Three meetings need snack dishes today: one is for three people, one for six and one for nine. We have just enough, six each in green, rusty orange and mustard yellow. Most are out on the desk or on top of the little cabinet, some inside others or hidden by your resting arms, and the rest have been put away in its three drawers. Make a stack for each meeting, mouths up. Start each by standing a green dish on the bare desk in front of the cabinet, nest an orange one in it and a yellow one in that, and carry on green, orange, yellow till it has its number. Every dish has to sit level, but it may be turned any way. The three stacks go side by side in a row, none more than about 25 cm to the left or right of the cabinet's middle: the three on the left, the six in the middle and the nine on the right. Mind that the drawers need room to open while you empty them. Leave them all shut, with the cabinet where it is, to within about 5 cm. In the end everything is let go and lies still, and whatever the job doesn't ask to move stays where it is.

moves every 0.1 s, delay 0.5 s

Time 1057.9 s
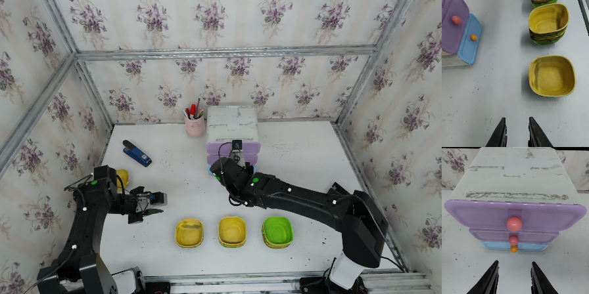C550 R513671376499552586600498503039 L453682340569568525510526404026

R491500530500496501500
R492501533499496501500
R494500530500497502500
R495499528500498502500
R496499517
R495498509
R495499501500497501500
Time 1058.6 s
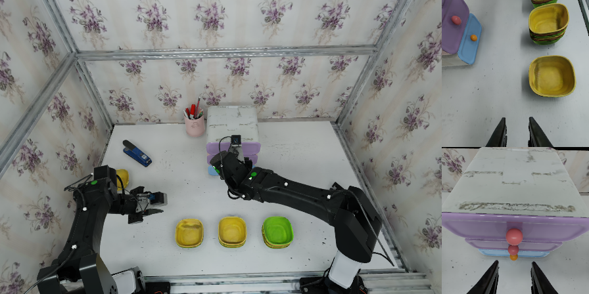C550 R513672384500552586600498502039 L453682340569568525510526404026

R495499501500497501500
R495499501500497501461
R495499501500497501461
R497497503501499502477
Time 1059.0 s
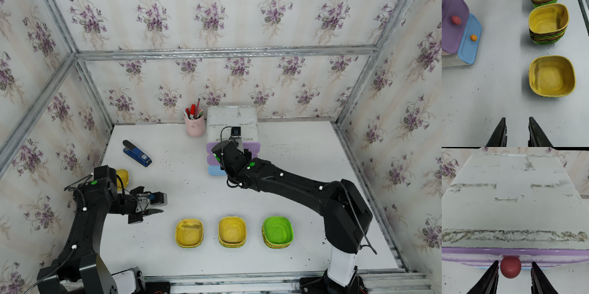C550 R513672391501552586600498500039 L453682340569568525510526404026

R498496504502500503477
R499503491501501502477
R501511478501501501490
R503512464
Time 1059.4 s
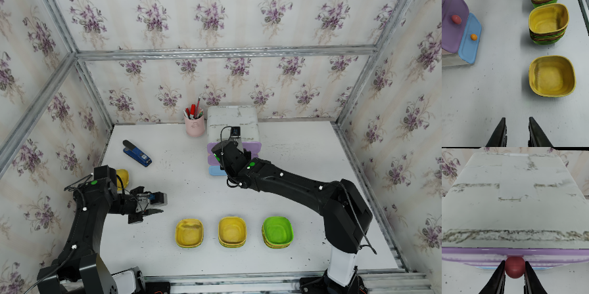C550 R513672391500552586600498501023 L453682340569568525510526404026

R506513453499502500490
R508513448497503500490
R509513448497504500490
R510512447497504500490
R511511446497504500490
R510510448497503500490
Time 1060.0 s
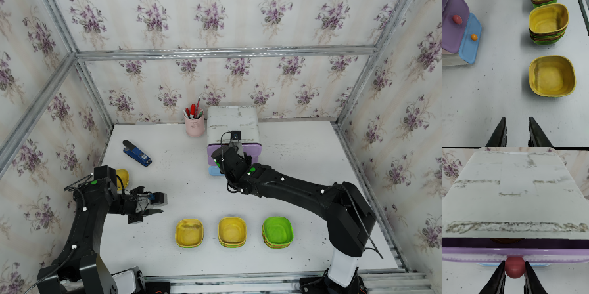C550 R513672384500549587600498501023 L453682340569568525510526404026

R509509452497502500490
R509509463
R506507469498500500490
R504506473
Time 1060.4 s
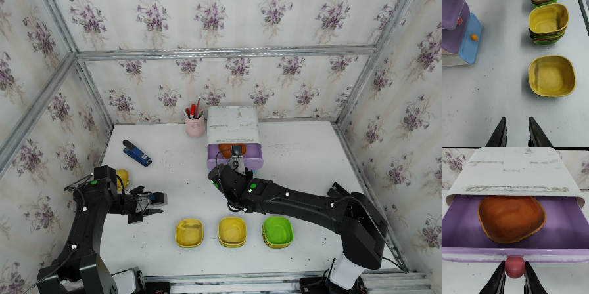C550 R513673370501550587600498500023 L453682340569568525510526404026

R502506474498498500490
R501505477
R500504479498497500490
R501504483498497500525
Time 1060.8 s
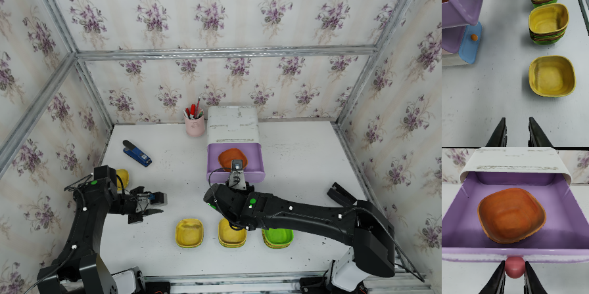C550 R513674359501550587600498500023 L453682340569568525510526404026

R501504486498497499525
R501498490498497500522
R503492495
R504492496
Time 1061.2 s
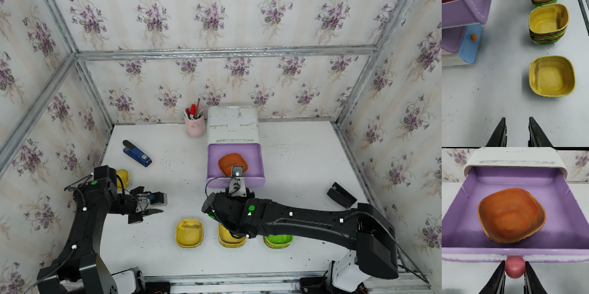C550 R513674354501550587600498499023 L453682340569568525510526404026

R504491496
R503492495
R504493495
R504493495
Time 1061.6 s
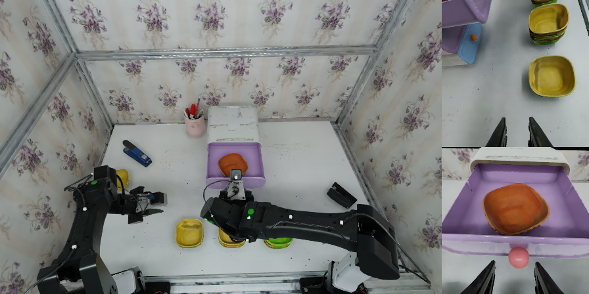C550 R512674353500550586600498501047 L453682340569568525510526404026

R503493496
R503494496
R502498498
hold
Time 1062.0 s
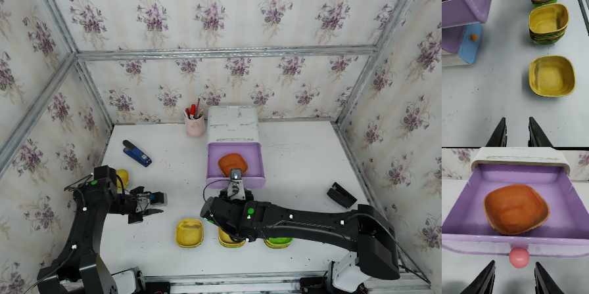C550 R512674352500551586600498502047 L453682340569568525510526404026

hold
hold
L493502510499492501500
L485504519499483502500
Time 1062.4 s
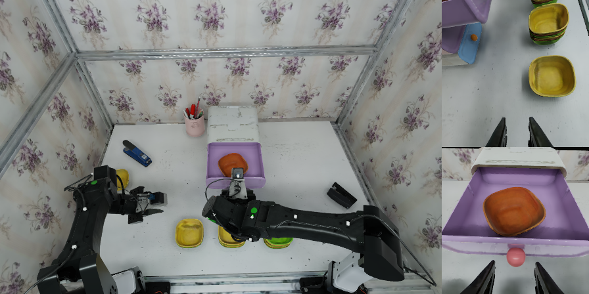C550 R513672352499551586600499502047 L453682340569568525510526404026

R509502491499502497500 L478506526500476503505
R519504482498504494500 L475507529500472503505
R515495477499501494496 L474506531500471503500
R508483476500499495500 L473505532500470502500
R502467487502499497495 L471505533501470502500
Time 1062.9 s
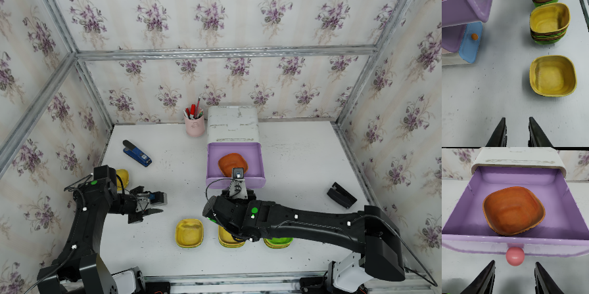C550 R513672352499551586600499502047 L451682341567568528514526404026

R498457497502499500500 L471504533501470503500
R494458506500496501500 L470503533502469503500
R489463509497493502500 L470502534502469503500
R492473513491486502500 L470502533503469503500
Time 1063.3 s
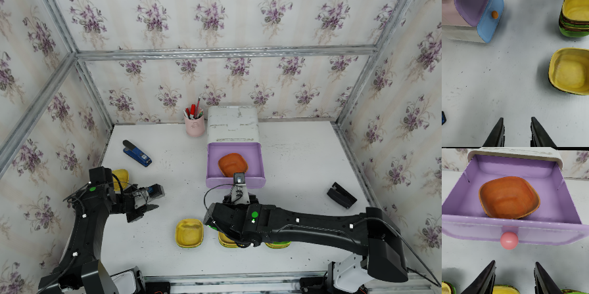C550 R515672345500555584600493504044 L445685347556571543537524410031

R496481516487482502500 L471501534503470503500
R501488519484478503495 L471502534503470503505
R497488520484475505495 L470503534503469503505
R497492525484475506495 L471504533503470503500
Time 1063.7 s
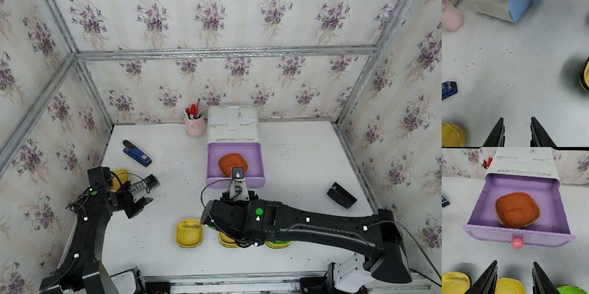C550 R511658345494554584600497509042 L437688354540574555560524424031

R498495529485476506500 L471504532503470504500
R499498532485477507500 L470503532503470504500
R498501533485477507500 L468500533504468504500
R496508533484477505500 L467497535506467505500
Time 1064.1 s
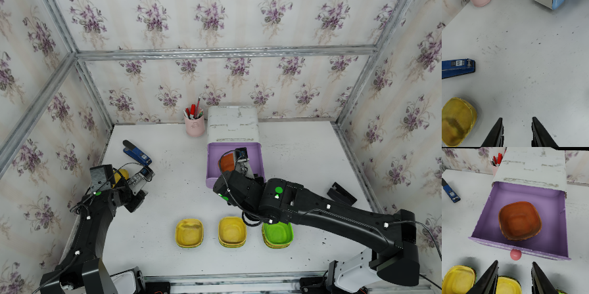C550 R514653352482566573597501523038 L430690361522575562577526442035

R496515531483477504500 L466492537508467505500
R493515517487482503500 L473487531509475505500
R494515514488483504500 L476486529509478504500
R496513513489484504500 L480487527508481504500
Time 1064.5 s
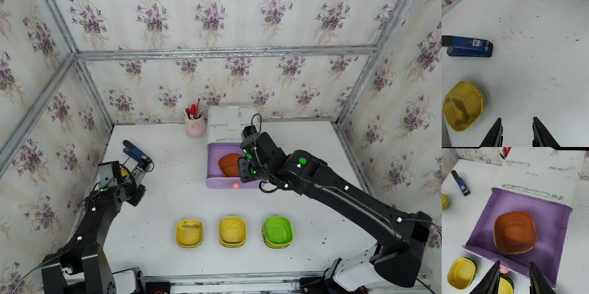C550 R519649365467573560592512536036 L423695367503579562589526463035

R496510518490486505500 L483489528507483503500
R498512516492490503500 L486490524507486503500
R496513510492490503494 L487489522507488503505
R495511507493490503494 L489489521507489503505
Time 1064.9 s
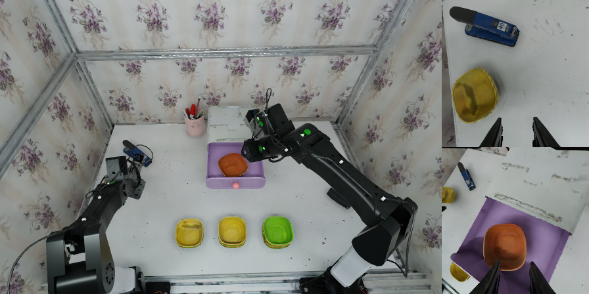C550 R521653374458579544586519547036 L416697372485579560594530485035

R497510510494492503500 L490489522507491503500
R498511510494494502500 L491489521506492503500
R497512508494494502500 L492489520506492503500
R497511508494494502500 L492489519506492503500
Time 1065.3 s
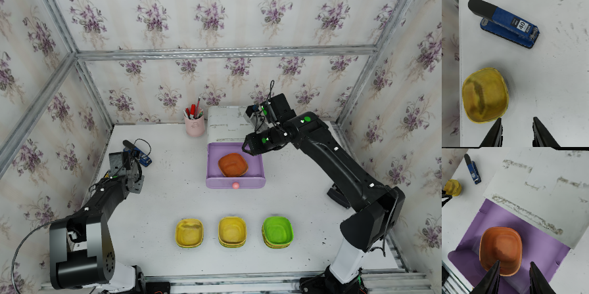C550 R522654380452581534581525553033 L413698375476578557595531497037

R498511509494494503500 L493491518506493502500
R498511508495495503500 L493492516505494502500
R498510505496496502500 L494492515505495502500
R497509502496497502500 L495490514505496502500
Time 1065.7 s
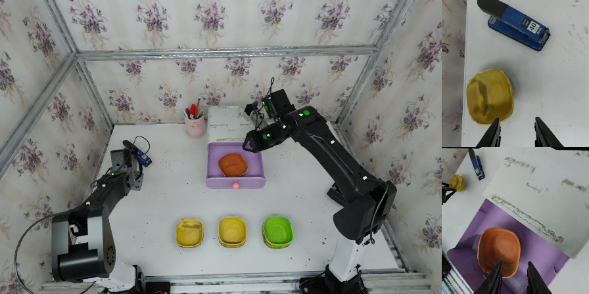C550 R522655383450581529578528556030 L411698378472578556595533503039

R496507502497498502500 L496490513505496502500
R496507503497499502500 L497491512505497502500
R496508504497499502500 L497492512505497502500
R497507504 L498493510504498502500
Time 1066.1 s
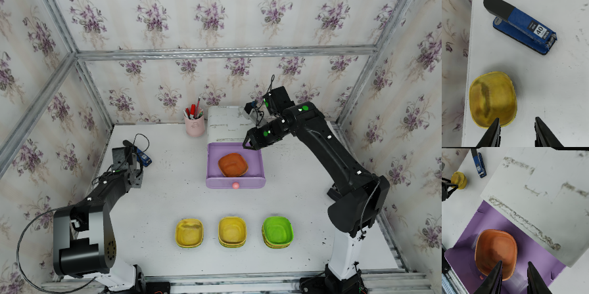C550 R522656385448582525575531558030 L410698379469578555594533506039

R498504503 L498494508504499502500
L498495506503499501500
R499498501 L499497503
hold
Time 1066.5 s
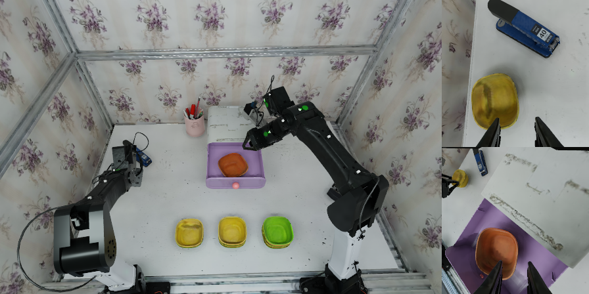C550 R522657385447582523574532559030 L410697380468577555594533508039

hold
hold
hold
R495503504506501501500
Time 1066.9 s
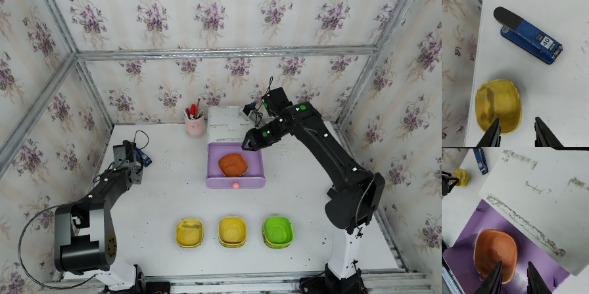C550 R521658385446582521574534558030 L409696382466574557593535511039

R490506507510501502500
R489514501509501501500
R490512496508501500500
R491509490505501500500
R494509488502501499500
R497504490501501500500
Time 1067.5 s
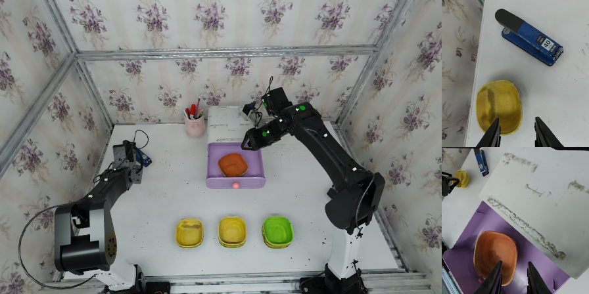C550 R521662386446581522574534559030 L409696383466574558593535511039

R498500492500501500500
R500499497500502500470
R501500502499502500470
R501500501499502500489
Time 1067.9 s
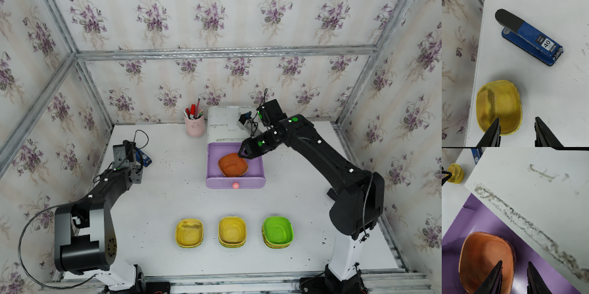C550 R519669384446581522573532560030 L409696383466574558593535511039

hold
hold
hold
R500489497498501499497
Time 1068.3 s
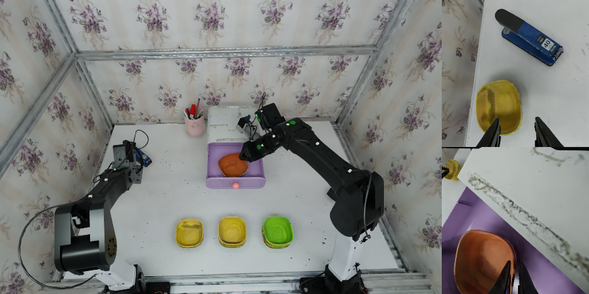C550 R518671383447582521573533560003 L409696383466574558593535511039

R502477494496501498497
R502464493497501499497
R503461490497501499497
R504464486496501498497
R504467485494501497497
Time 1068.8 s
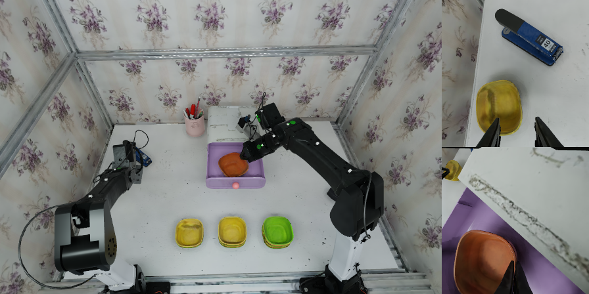C550 R518670383447582521574533559003 L409696383466574558593535511039

R506471483494503497497
R510473481495506497497
R519485469494507497497
R525492463494508496497
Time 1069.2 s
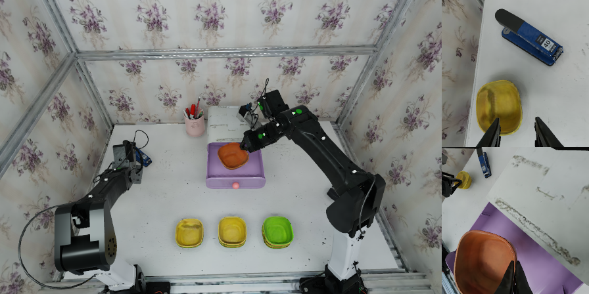C550 R518654384445580524573532560003 L409696383466574558593535511039

R529497456495508496497
R531489456499508498497
R531488458501508499497
R529490463502508500497
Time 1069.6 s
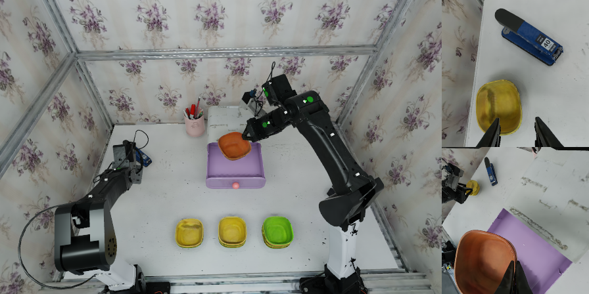C550 R519643382445579526575534557003 L409696383466574557593535511039

R528495466502509500497
R528498469502510500497
R529501469503509500497
R529503469503509500497
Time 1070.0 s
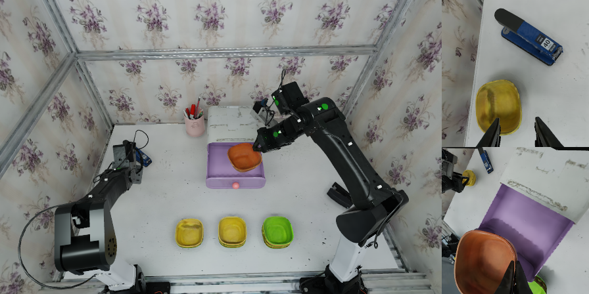C550 R528643367449583523579535550003 L409696383466574557593534511039

R528509469502508499497
R527513470502508499497
R526520474502509499497
R525525476502510499497
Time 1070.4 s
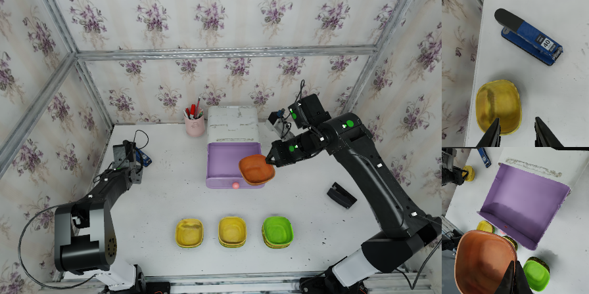C550 R536642355450583526582535545003 L409696383466574557593534511039

R522528481502510499497
R519531485503510500497
R516534489503510500497
R515537490503510500497
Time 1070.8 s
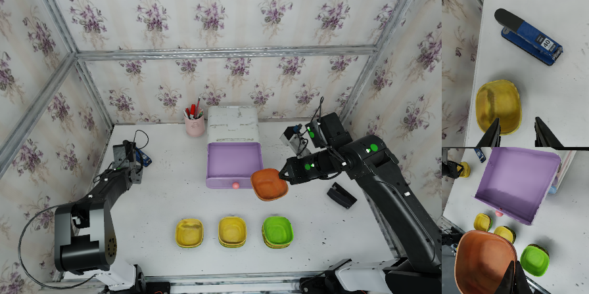C550 R545646344452583529585535539003 L409696383466574557593534511039

R513538493503509500497
R510538495503508499497
R506525500503506499497
R505522502504506500497
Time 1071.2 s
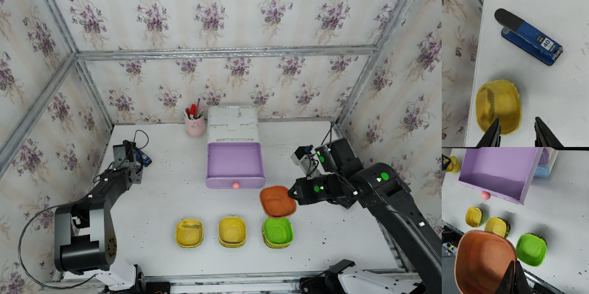C550 R551657335455584531588535532003 L409696383466574557593534511039

R504521502504506500497
R505525499504505500497
R504518500503504499497
R503514502503504500497
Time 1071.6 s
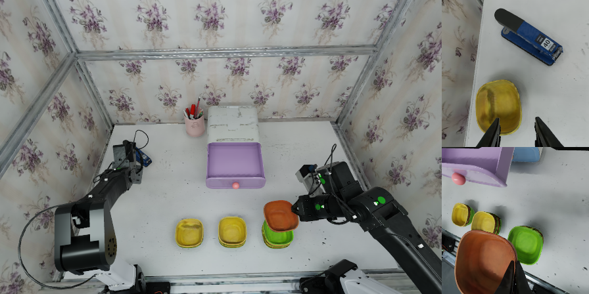C550 R555669331458585533590535525003 L409696383466574557593534511039

R503512502503503500497
R503513501503503499497
R503512500503503499497
R503511501503503499497
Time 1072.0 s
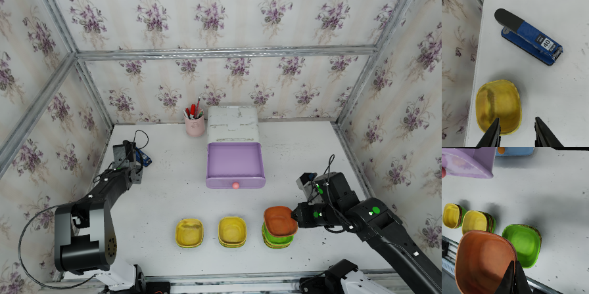C550 R556676330459584535591535522003 L409696383466574557593534511039

R504511501503503499497
R504511501503502499497
R503510501503502499497
R503507501502502499497
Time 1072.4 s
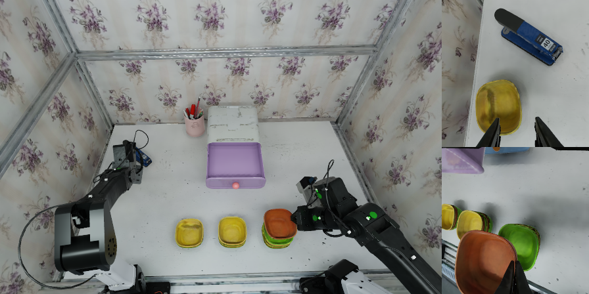C550 R556679330459584536591536520003 L409696383466574557593534511039

R502505502502502499497
R502503502503501499497
R502503502503501499497
R502503501502501499497
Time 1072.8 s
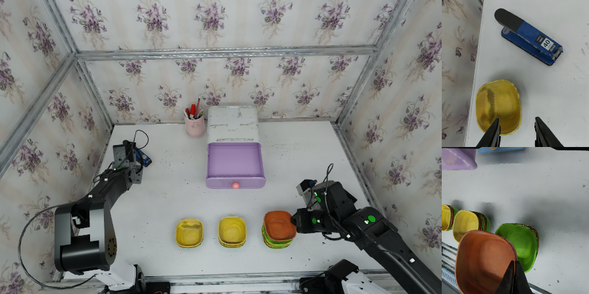C550 R556682329460584536591536519003 L409696383466574557593534511039

R502504501
R502503501
R502502501
hold
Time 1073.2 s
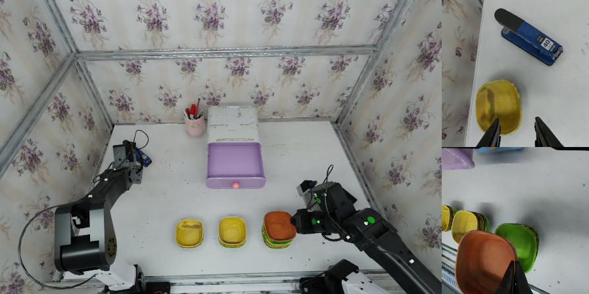C550 R556682329459584537591536519003 L409696383466574557593534511039

hold
hold
hold
hold
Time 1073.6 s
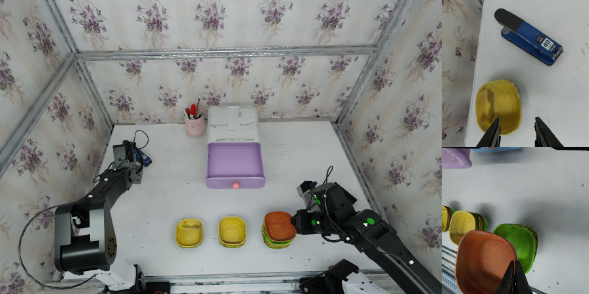C550 R557683329461584538592535519003 L409696383466574557593534511039

L498511504502501499500
L497521508505502499500
L494532503503501499500
L492538498500500499500
L489532495499499499500
L489526494498499499500
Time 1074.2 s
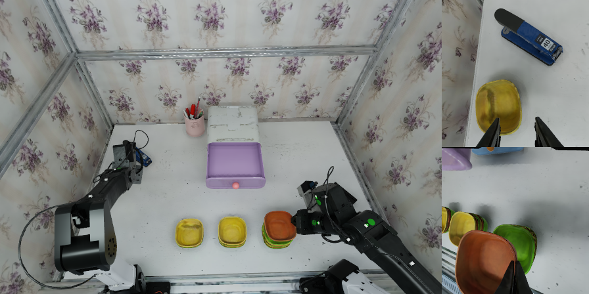C550 R557683330461583539592535519003 L409696383466574558593534511039

L491515496499499501486
L493507499500498502486
L497499504502499502466
L499496508503500502473
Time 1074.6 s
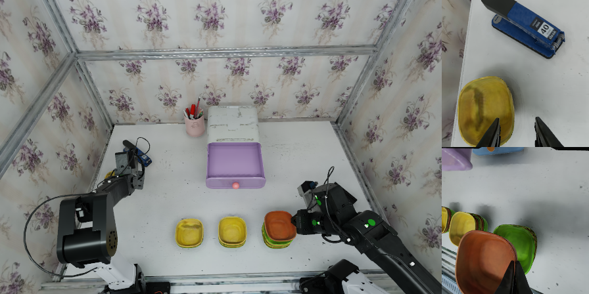C550 R557683330460583539592535519003 L409707381468576557594533510039

L499497506502500502491
L499499504
L499499504
L498499504
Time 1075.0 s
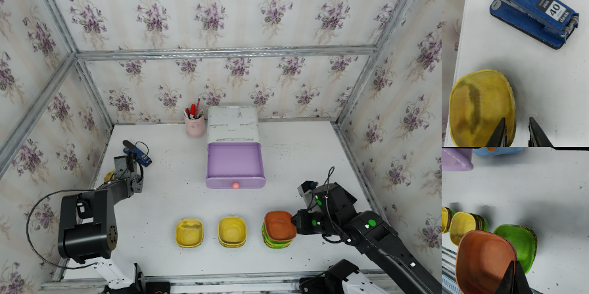C550 R557683330460583539592535519003 L407710381467576556594533510009

L502485500498505500496
L506471495495511499496
L507469494494511499496
L507459492497514498496
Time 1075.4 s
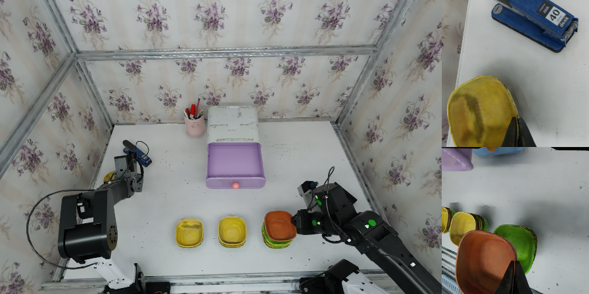C550 R557683330460583539592535519003 L407709381467575557594534510004

L506458489497516498496
L506460486497518498496
L506457482499519498496
L507458479501520499496
L504464469502518499496
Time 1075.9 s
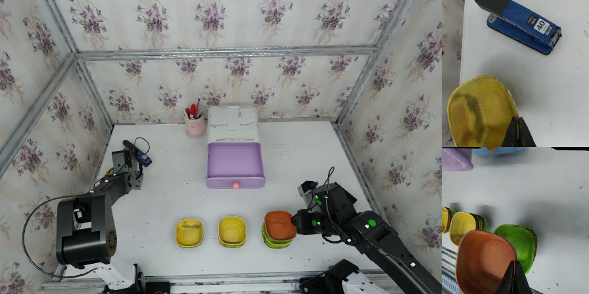C550 R557683330460583539592535519003 L409701382472577558594534500004

L502470462503516499496
L501476460503514499496
L505489455501514499496
L509500453498515498496
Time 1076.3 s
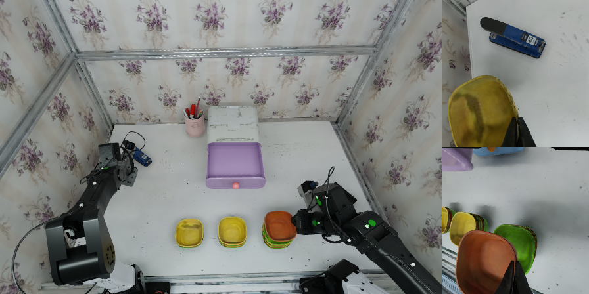C550 R557683330460583539592535519003 L409688378483578561593532485004

L511505452497515498496
L518505453498516497496
L526505455498517497496
L532505456498518496496
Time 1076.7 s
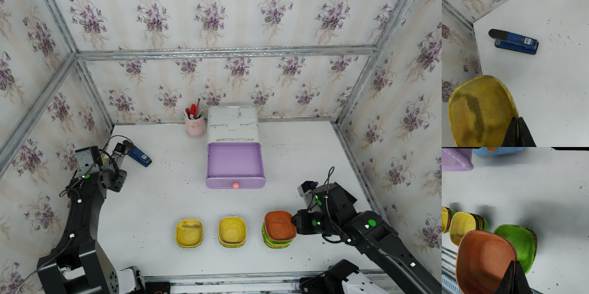C550 R557683330460583539592535519003 L407677367489574567591535477004

L537505459498517496496
L541506461498515496496
L539507468497512496496
L542506475498513496496
